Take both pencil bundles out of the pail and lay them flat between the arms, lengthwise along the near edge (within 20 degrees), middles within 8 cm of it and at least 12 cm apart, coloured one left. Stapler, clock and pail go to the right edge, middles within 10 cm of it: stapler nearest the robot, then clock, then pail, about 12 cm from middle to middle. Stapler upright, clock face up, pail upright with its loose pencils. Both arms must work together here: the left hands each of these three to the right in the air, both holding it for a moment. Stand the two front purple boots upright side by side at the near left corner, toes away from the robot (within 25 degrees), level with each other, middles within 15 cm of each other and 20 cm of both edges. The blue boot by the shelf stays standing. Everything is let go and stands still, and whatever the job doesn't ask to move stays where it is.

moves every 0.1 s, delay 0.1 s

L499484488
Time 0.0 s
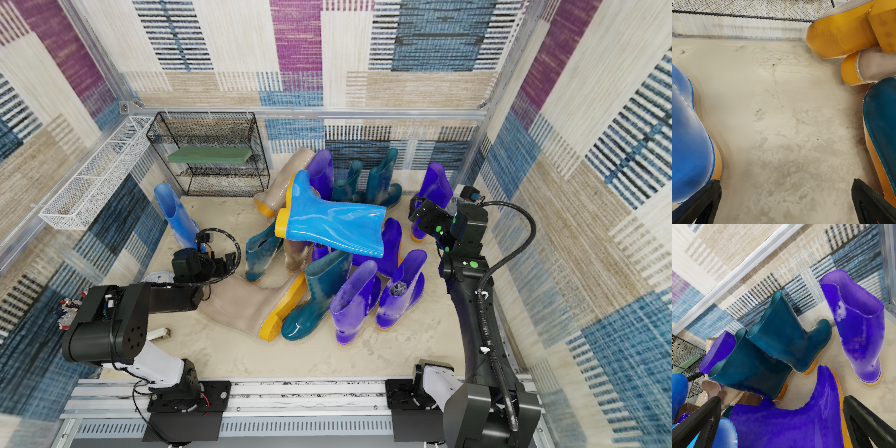C550 R560636376486526596582557496093 L404698381506546588600492497093

L499469475
L493458463499493500500
L487458457498486500500
L482478457492479498493
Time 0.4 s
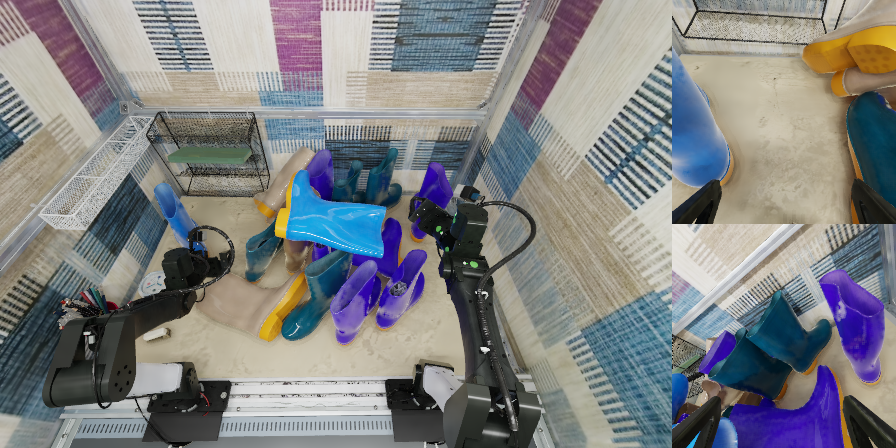C550 R560636376486526596582557496093 L403685375504542591600493499093

L479497457487474497493
L478506459485471497493
L475502462488469497500
L472492464491467498495
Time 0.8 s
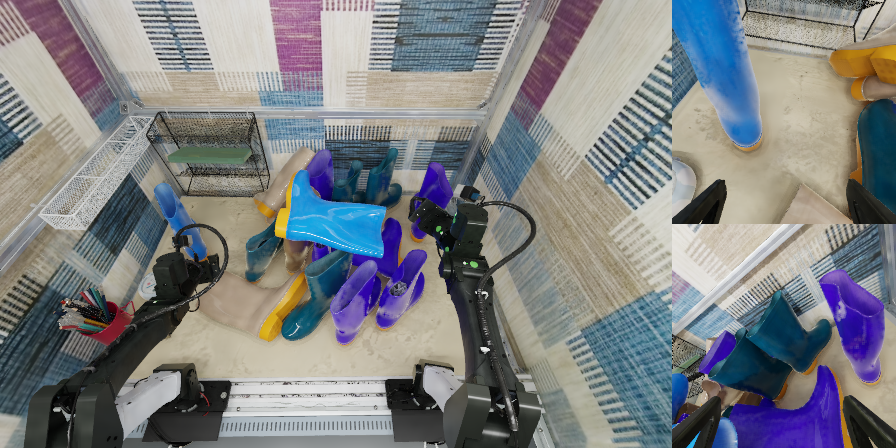C550 R560636376486526596582557496093 L399680363486548587598492520085

L470487464494466499500
L470486463495466500495
L470487460495466500500
L469487458495466501500
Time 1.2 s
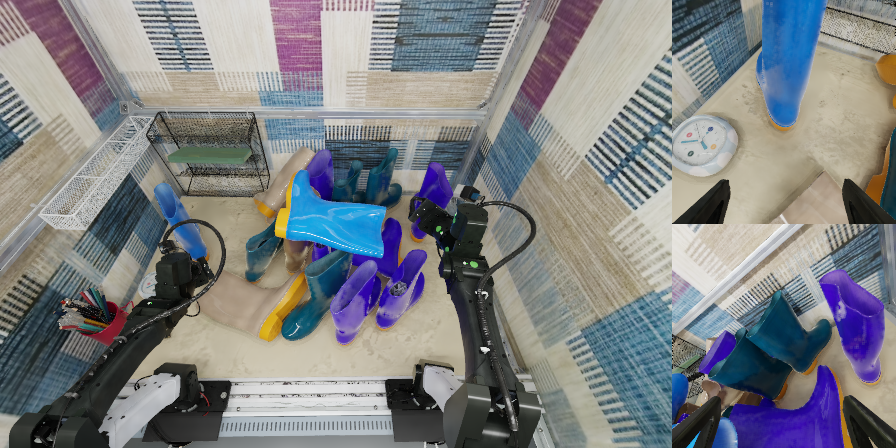C550 R560636376486526596582557496093 L392677355463553576588493548079

L470486457496466501500
L470486456496467502500
L471486455496467502500
L478490465497475503500
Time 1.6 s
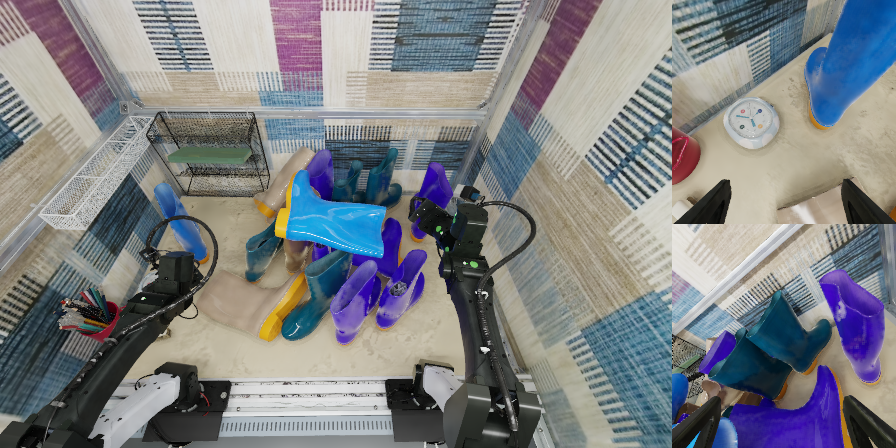C550 R560636376486526596582557496093 L385673345443556560570494571079

L480491467497477503500
L482492468496479503500
L482490469497479503500
L486490476498484504500
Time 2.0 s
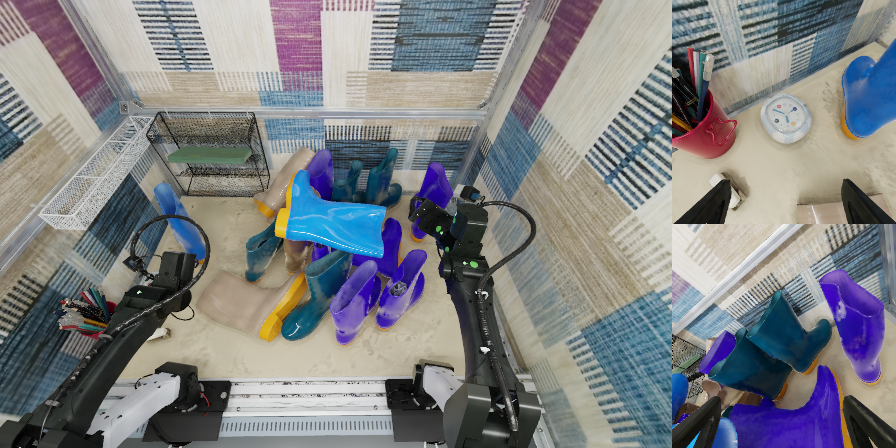C550 R560636376486526596582557496093 L380671337432558546553496585079

L487491477498486504500
L488491479498488504500
L489489481498489504500
L490489483499490504500
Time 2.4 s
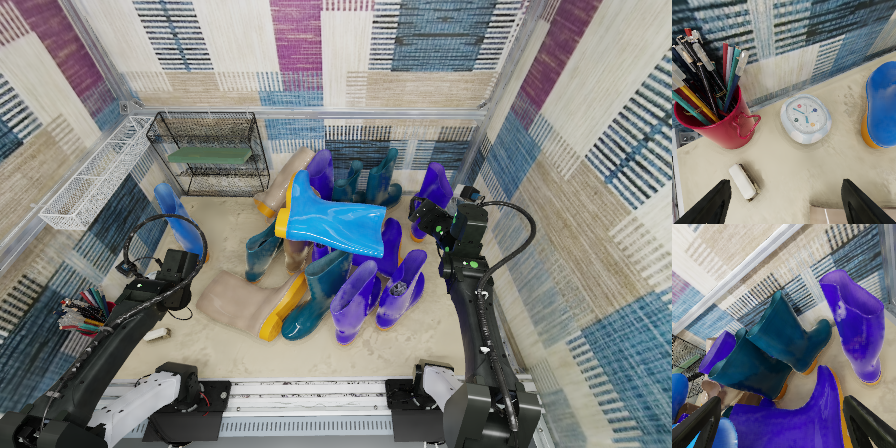C550 R560636376486526596582557496093 L378670332427558536543498590079

L490490483498490504500
L490491483498490504500
L489490483498490504500
L490490485498491504500
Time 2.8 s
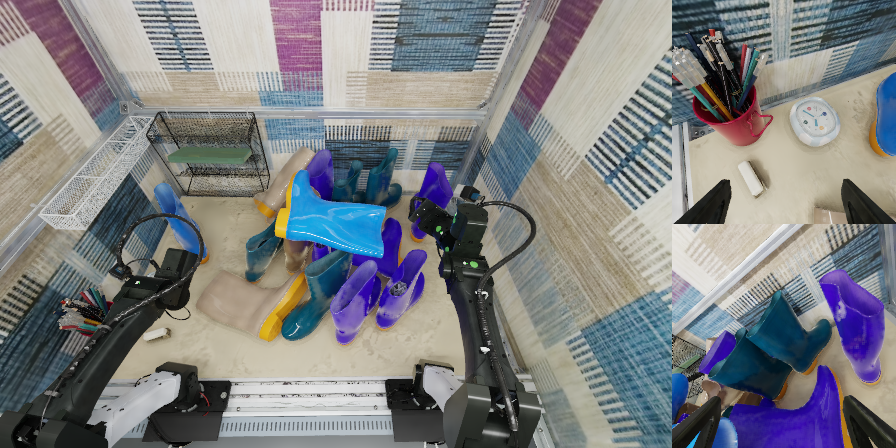C550 R560636376486526596582557496093 L377669329425558531536497593079

L491491488498493504500
L493492490498496505500
L494493492498497505500
L494492492499497505500
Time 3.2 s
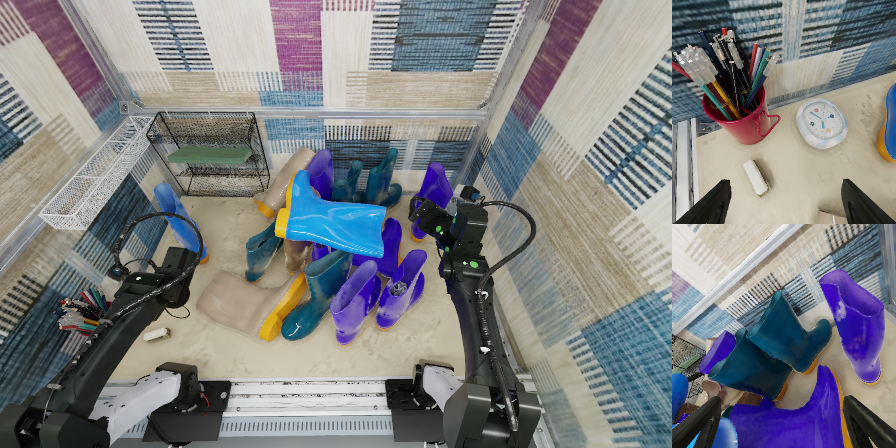C550 R560636376486526596582557496093 L376669328424559527532498595079

L494492492498498504500
L495493494499498503500
L497494496
L498496498
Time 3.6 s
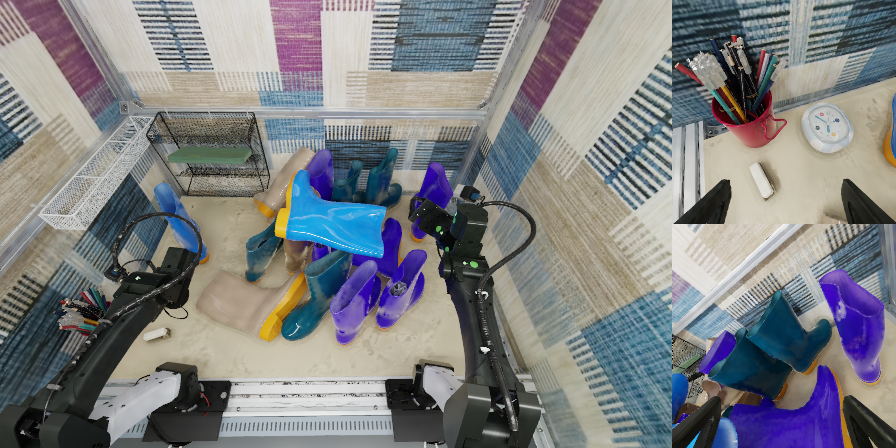C550 R560636376486526596582557496093 L375668327422557525530500595079

L499498499
hold
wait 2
L493500497502504500494
L485499493504507499494
